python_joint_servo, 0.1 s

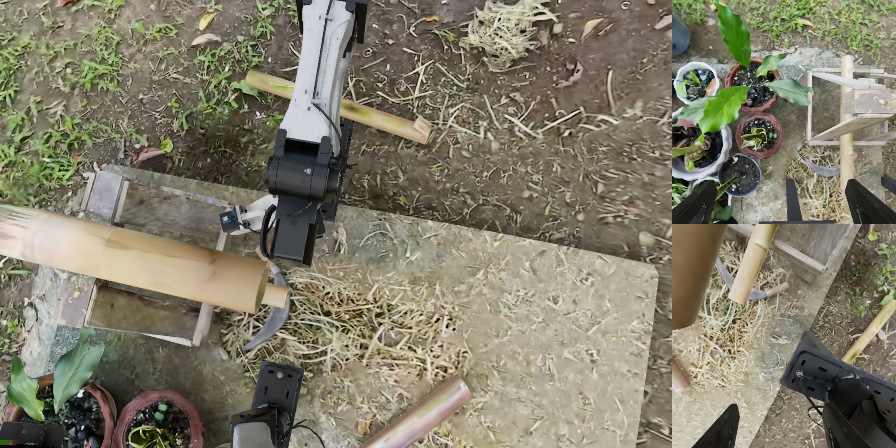R joints 91 56 54 -85 10 66, 25 -116 655, 16 7 -98, 43 -90 1, 60. L joints 12 77 97 -83 6 10, 277 288 805, 47 -1 -88, -1 -100 0, 95. Camera -75 3 1472, 3 -15 -99, -98 -20 0
right.servo_j([1.594, 0.969, 0.951, -1.488, 0.168, 1.145])
right.gripper.move(0.060)
left.servo_j([0.209, 1.336, 1.685, -1.444, 0.108, 0.183])
left.gripper.move(0.095)

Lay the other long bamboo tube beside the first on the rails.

right.servo_j([1.223, 0.910, 0.897, -1.454, 0.065, 0.749])
right.gripper.move(0.059)
